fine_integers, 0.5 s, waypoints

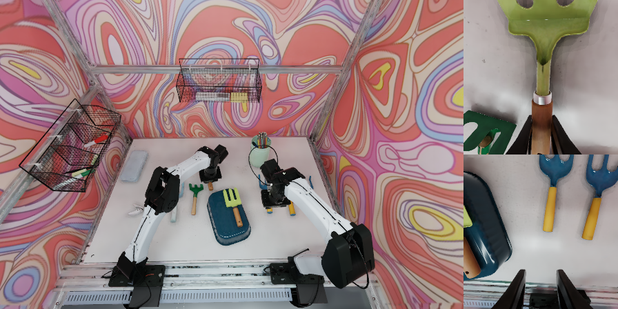R 230 -222 146, 14 0 -99, 7 -100 1, 37. L 417 55 27, 14 13 -98, 25 -96 -9, 23. Camera -126 -54 899, 64 -1 -77, -1 -100 0
23027,-22159,14558,31273,1098,2203,3725,41671,5475,2746,-29960,-3728,-2428,2273

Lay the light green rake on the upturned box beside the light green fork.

23027,-22159,14558,31273,1098,2203,3751,38483,4672,10099,-29961,-4052,-2561,896
